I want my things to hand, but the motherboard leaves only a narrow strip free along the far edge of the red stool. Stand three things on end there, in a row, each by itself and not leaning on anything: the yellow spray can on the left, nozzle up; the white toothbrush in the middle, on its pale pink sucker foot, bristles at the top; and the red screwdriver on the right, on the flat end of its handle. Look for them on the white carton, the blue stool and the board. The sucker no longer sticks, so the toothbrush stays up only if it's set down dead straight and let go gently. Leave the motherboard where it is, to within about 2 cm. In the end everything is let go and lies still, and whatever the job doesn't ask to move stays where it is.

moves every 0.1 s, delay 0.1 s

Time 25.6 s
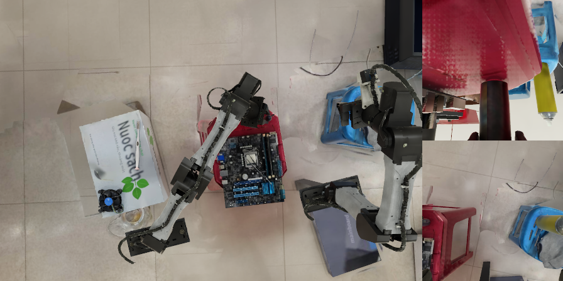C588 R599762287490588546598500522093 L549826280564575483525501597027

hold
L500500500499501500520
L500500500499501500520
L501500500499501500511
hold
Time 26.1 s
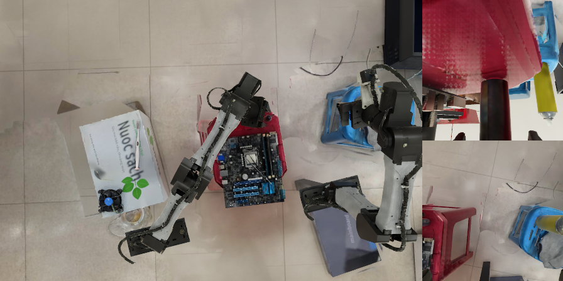C588 R599762287490588546598500522093 L549825280564575483525501597046

L500504499
L500504499
L490492502
L481480505
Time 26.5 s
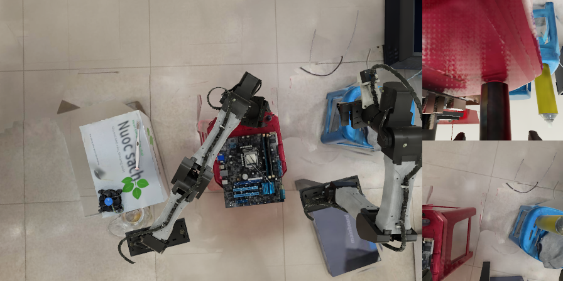C588 R599762287490588546598500522093 L549826280564575482525502597046

L469475504502502499500
L459474505502502500500
L453472503503504500500
L467471499504504499500
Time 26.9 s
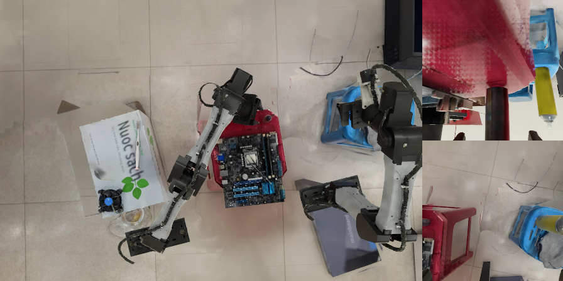C588 R599762287490588546598500522093 L540825282562576481526503596046

L467474495507508501500
L464479492508511503500
L459484492509513504500
L452489493511515506500
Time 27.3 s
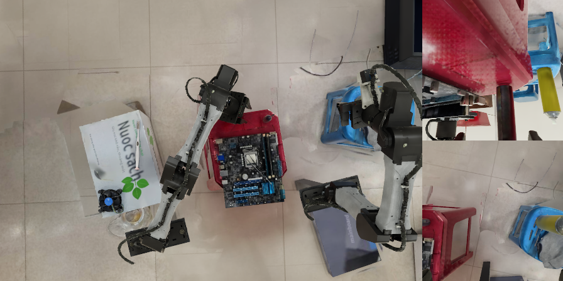C588 R599762287490588546598500522093 L530822282560577479533500594046

L446492494512516507500
L452492493512515507500
L454493492513516508500
L454495491514517508500
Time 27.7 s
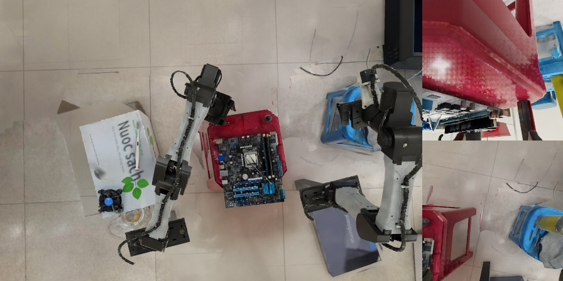C588 R599762287490588546598500522093 L516823281553582478545495589046

L457495493513516508500
L454496495514517508500
L453498496515517508500
L457498494513516507500
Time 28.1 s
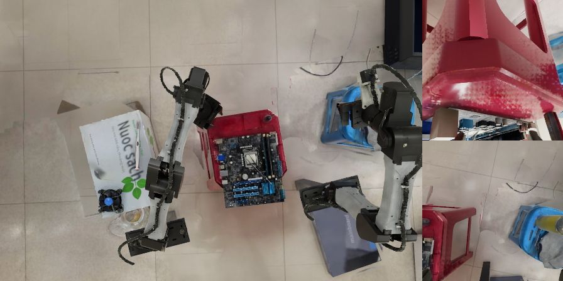C588 R599762287490588546598500522093 L504826279544587477559491581046

L456499496515517508500
L455500498516518508500
L458500498515516508500
L456500499516517508500
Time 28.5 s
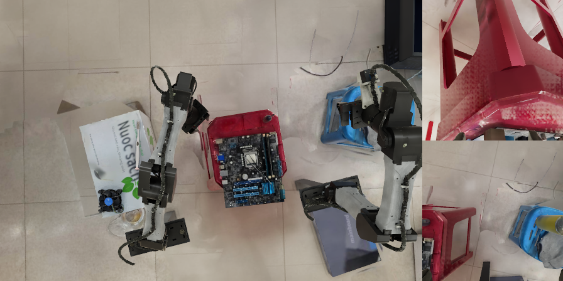C588 R599762287490588546598500522093 L493829276537590478569489571046

L455502499517517508500
L458501498516516508500
L457502499516517508496
L456503500517518509500
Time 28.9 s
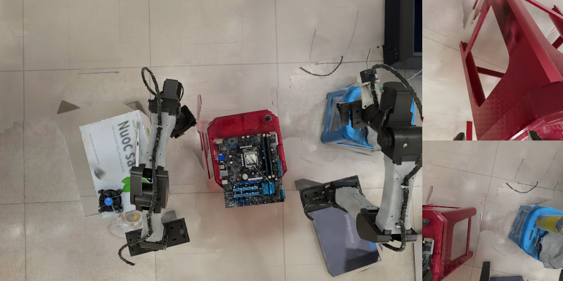C588 R599762287490588546598500522093 L480832272529594482581487558045

L459503500516516508500
L457504500516517509500
L455504501517518509500
L459504500516517509500
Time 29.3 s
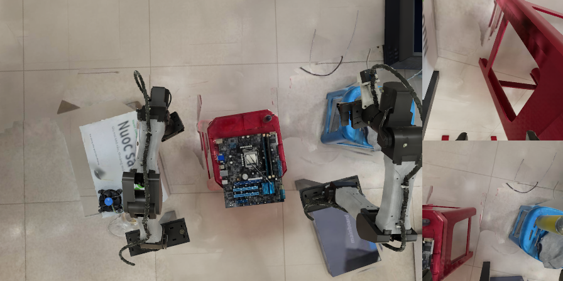C588 R599762287490588546598500522093 L468837270521597487589486544043

L457504500516517509495
L456505501517518510495
L459504502516516509500
L457505502517517510500
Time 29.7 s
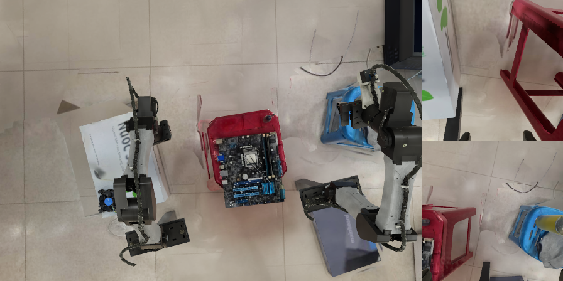C588 R599762287490588546598500522093 L456841266515599494595487529039

L456505503518518510500
L459504502517517510500
L458504503516515510500
L458505505515514510500
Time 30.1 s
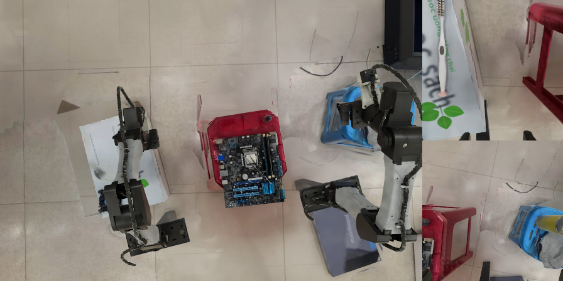C588 R599762287490588546598500522093 L446846263510599501598490516039

L459505504514513509500
L464502504512511508500
L470501505511509507500
L476501505509507506500
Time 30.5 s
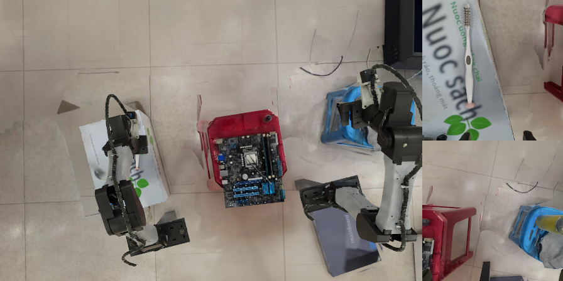C588 R599762287490588546598500522093 L434850261506599508600494503039

L480502503507504505500
L483502502506503504500
L486504501504502504500
L487505499503501503500
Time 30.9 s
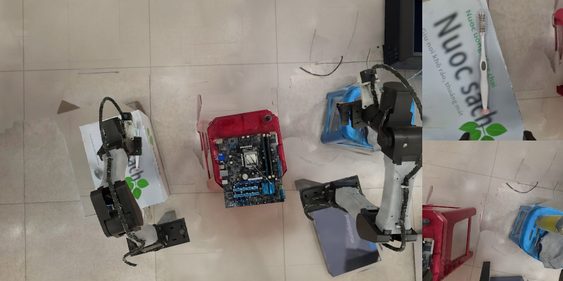C588 R599762287490588546598500522093 L429851261504599513600496499039

L488506498502501503500
L488506497502501502500
L489506496502501502500
L492505497
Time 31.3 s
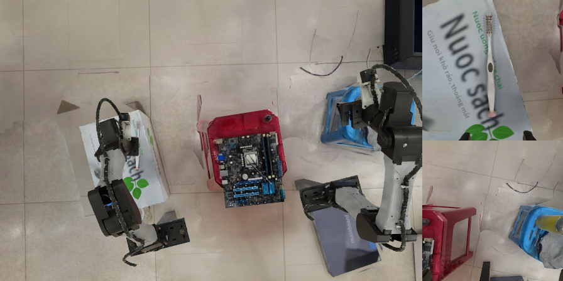C588 R599762287490588546598500522093 L426853261503599514600497498039

L495504498
L497502499
L497501498
L497501498
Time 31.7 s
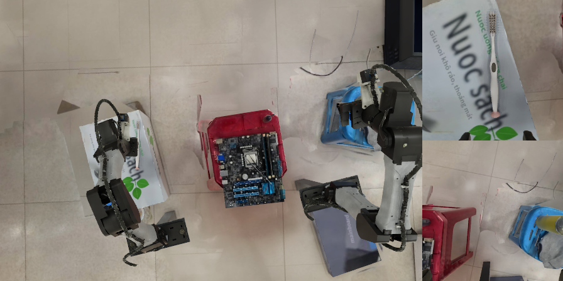C588 R599762287490588546598500522093 L425853261503599514600498497039

L497501498
L497500499
L498499501
L498498502
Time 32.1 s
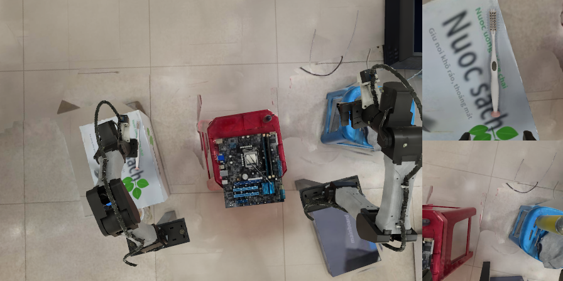C588 R599762287490588546598500522093 L425854260502599515600498497039

L499498501
L499497501
L499498500
L499497501
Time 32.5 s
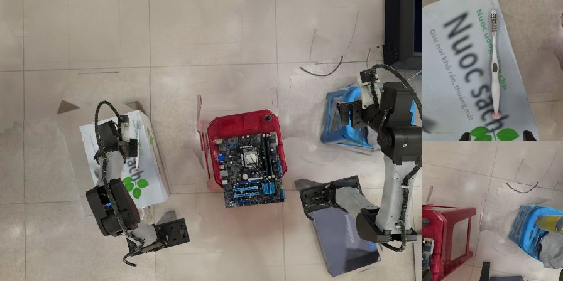C588 R599762287490588546598500522093 L425855260502599515600498497039

L499497501
R510511500 L499497501
R521522501 L499498500
R523525501 L499498501
R524524503502495501500
R522522505503491501500
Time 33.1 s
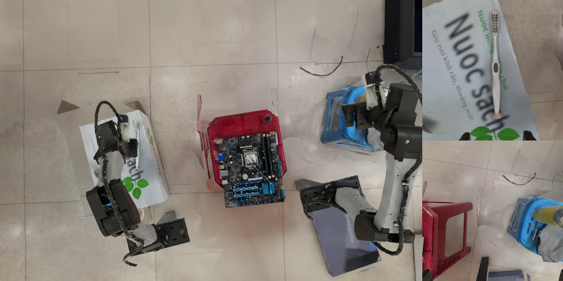C588 R605769286491590542598500519093 L425854260502599516600499497039

R526525505503489502500
R516517505503490501500
R515518506504488502500
R518521506505488503500
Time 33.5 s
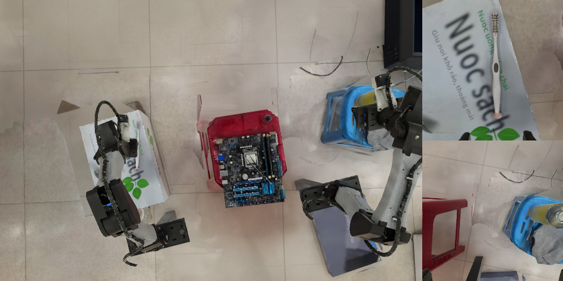C588 R614777286489590542597501523093 L425854260502599516600499497039

R524529505504488505500
R518522505503490504500
R515521507505488504500
R517522506506488504500
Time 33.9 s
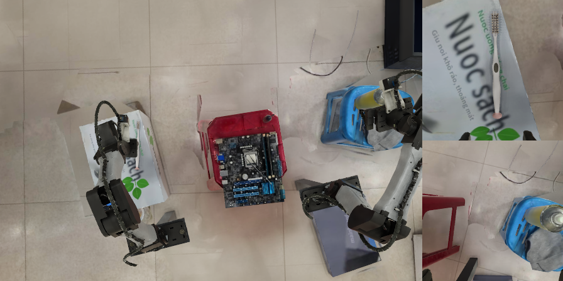C588 R623784286484589542596504528093 L425854260502599516600499497039

R523529504506488505500
R518522504505490504500
R516522505507489504500
R518521505509490504500
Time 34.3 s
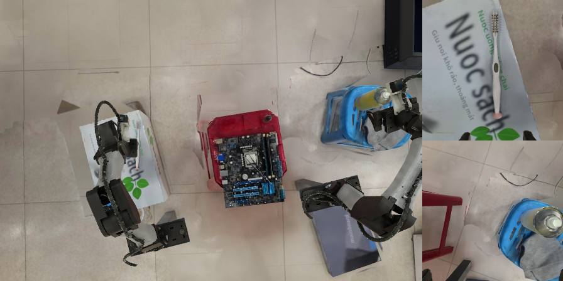C588 R631792287479588543594506534093 L425854260502599516600499497039

R524528504510490506500
R517522503508492505500
R515521505510491504500
R516520505512491504500
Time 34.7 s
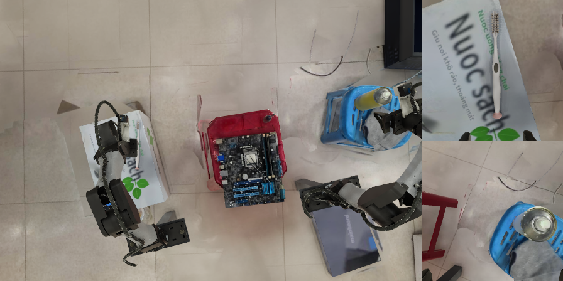C588 R640800287474584547592507539093 L425854260502599516600499497039

R523526505513492505500
R517522503509494505500
R515522504510494503500
R515520505512494503500
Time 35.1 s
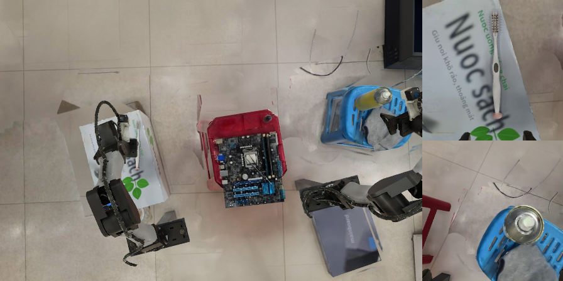C588 R648808287470580552590505543093 L425854260502599516600499497039

R517523505512495503500
R517523503510496504500
R510519504508496503500
R505514506506497503500
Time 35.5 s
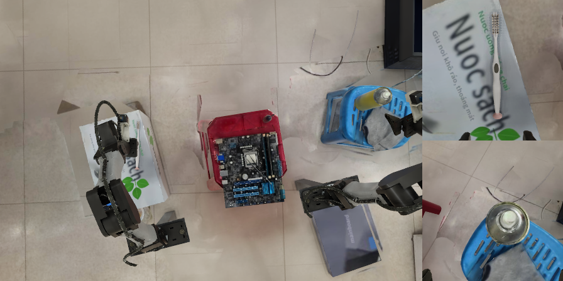C588 R655815288469575558589502546093 L425854261502599516600499497039

R502512506505498503500
R502510505504498504500
R501509503503499504500
R501508502502499504500
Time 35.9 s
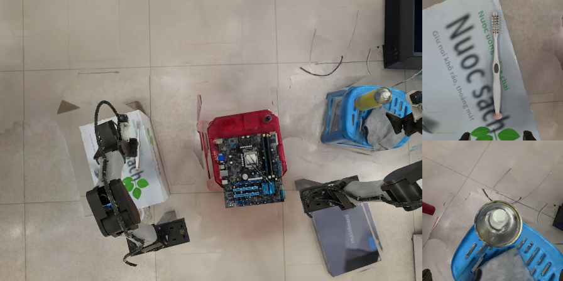C588 R657819290468574559588500548093 L425854261502599516600499497039

R501506503503499504500
R501506503503499504500
R501506503503499504500
R501502503503500504500
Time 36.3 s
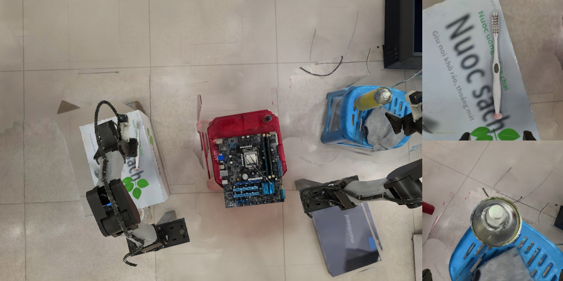C588 R658822290467574559588501548093 L425854261502599516600499497039

R500499502503500503500
R499498502502500503500
R498498502502500504500
R497498501502500504500
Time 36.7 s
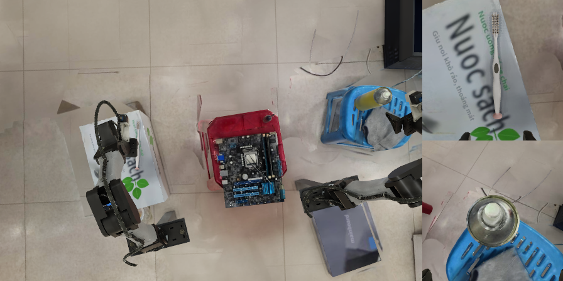C588 R659823291468574559588500548093 L425854261502599516600499497039

R497498501502500504500
R498498501502500504500
R498499501501500503500
R498499500
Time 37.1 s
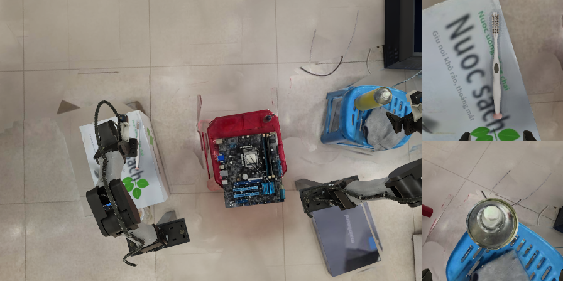C588 R659823291467572561588500548093 L425854261502599516600499497039

R497499499
R498500499
hold
hold
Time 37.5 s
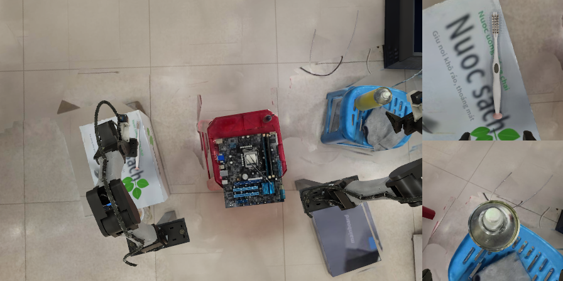C588 R658822291465571561588502548093 L425854261502599516600499497039

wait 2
R498512505
R496525510
R492536516
R487543520
R488536520
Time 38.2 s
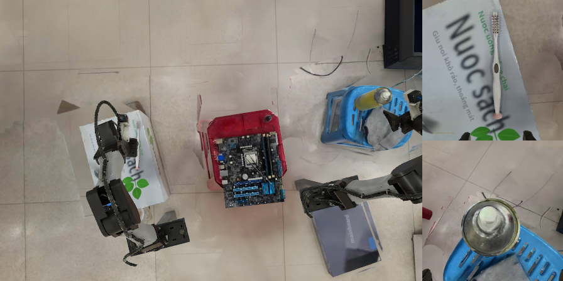C588 R657829293465571561588502548093 L425854261502599516600499497039

R491532522
R493529524501502497500
R493527521500502498500
R493524517
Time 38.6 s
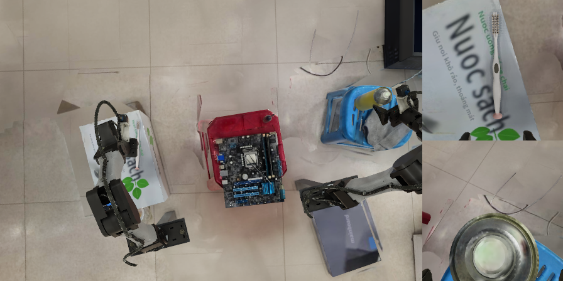C588 R653838300463570561587503549093 L425854261502599516600499497039

R498515509499503498493
R500510504499503498493
R501507500498502498486
R500507499498502498486
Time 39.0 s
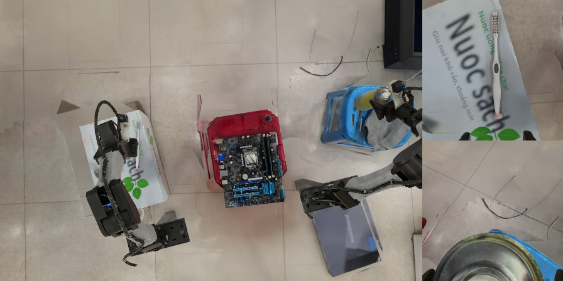C588 R652841304464570562587502549085 L425854261502599516600499497039

R498508498497502499486
R498508498497502499486
R499506498498501498486
R501504499499501498486
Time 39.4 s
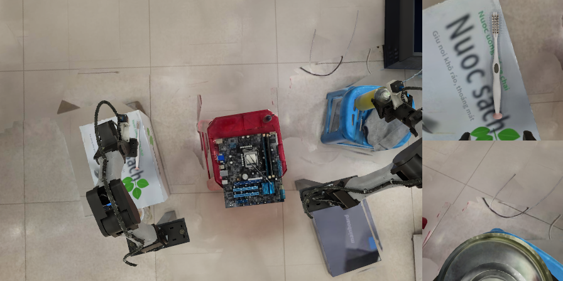C588 R652842304464570561588503548065 L425854261502599516600499497039

R502503499499500498486
R502503499499500498493
R502503499499500498493
R502495499499500498493
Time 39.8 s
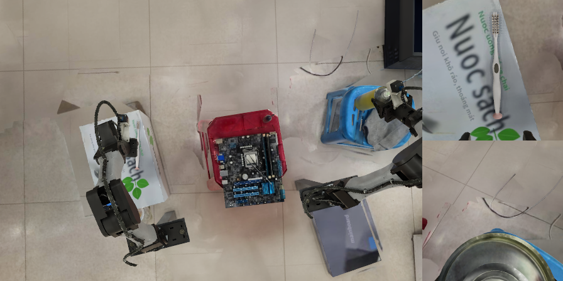C588 R652842304464570561588503548064 L425854261502599516600499497039

R502487499
R501472499
R501458499
R502460500
R502462505504499500490
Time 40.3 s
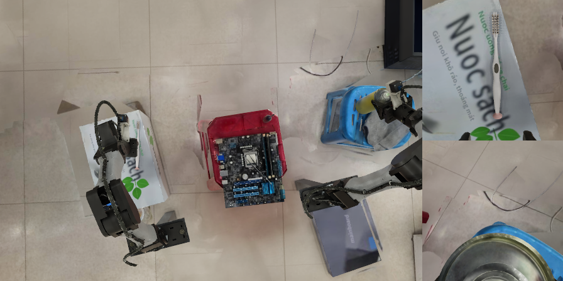C588 R651842302466574558588504547064 L425854261502599516600499497039

R503467509507499500490
R502471510507499501490
R502471510508499501490
R503470511508499501490
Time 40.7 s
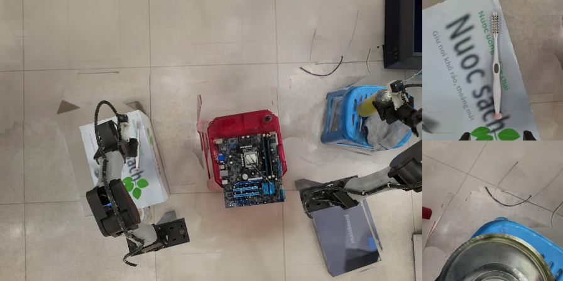C588 R651839300466576555588505546064 L425854261502599516600499497039

R503472511509499500490
R500477510508498501490
R497487507506498502490
R496496503503499503490
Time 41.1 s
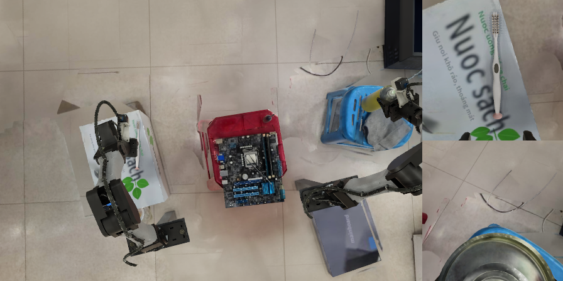C588 R653833303468574559588501547064 L425854261502599516600499497038

R497501501
R498502500
R499503500
R499503499
